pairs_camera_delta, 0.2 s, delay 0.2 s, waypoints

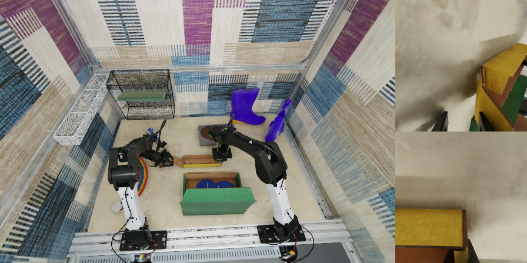R 129 171 961, -2 66 76, 100 -2 5, 8. L -142 180 955, 76 41 51, 65 -54 -54, 31. Camera 878, -1 -63 -77

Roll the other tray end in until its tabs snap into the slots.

R: position x=+0 y=+0 z=+0 rotation rx=+0.1 ry=-0.1 rz=+0.1 grip=-8 | L: position x=+39 y=-25 z=-20 rotation rx=+3.0 ry=+5.0 rz=-4.1 grip=+13
